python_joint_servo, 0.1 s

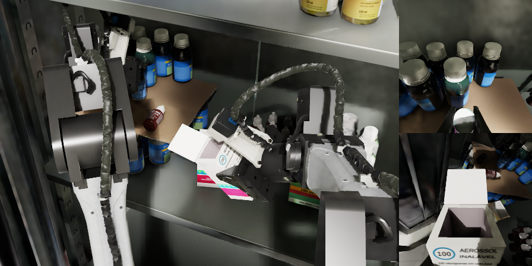R joints 19 80 55 -20 -44 -58, 300 103 174, 25 82 -51, 94 -7 34, 50. L joints 38 110 79 8 37 13, 488 383 189, 95 -2 -32, -1 -100 3, 22. Camera -271 -94 709, 72 32 -62, 40 -92 0
right.servo_j([0.332, 1.398, 0.959, -0.352, -0.771, -1.018])
right.gripper.move(0.050)
left.servo_j([0.666, 1.927, 1.372, 0.143, 0.640, 0.228])
left.gripper.move(0.022)

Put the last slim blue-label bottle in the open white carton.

right.gripper.move(0.043)
left.servo_j([0.761, 1.768, 1.081, 0.613, 0.880, -0.005])
left.gripper.move(0.015)
